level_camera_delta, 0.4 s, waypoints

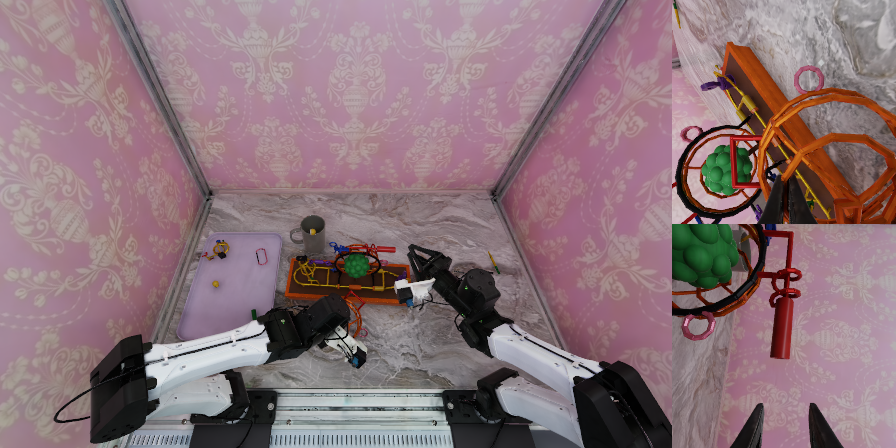R 195 655 430, -57 4 82, -7 -100 0, 32. L 13 743 300, 44 73 52, -62 67 -42, 5. Camera 882, 0 78 63, 100 0 0

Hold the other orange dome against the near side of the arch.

R488506502517437491505 L523447534548477458495
